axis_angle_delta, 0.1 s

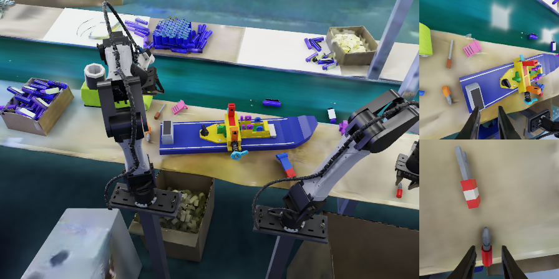R 182 -551 30, 1 1 -100, -29 -96 -1, 34. L 283 242 190, 40 -42 -81, 0 -89 46, 25. Camera -579 -89 970, 66 12 -74, 19 -98 0

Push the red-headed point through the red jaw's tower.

right position: 0.3 0.2 -1.5; rotation: 0.33 -0.45 0.83 1.5; gripper: 3.5
left position: 0.0 0.0 0.0; rotation: 0.89 0.38 0.24 0.1
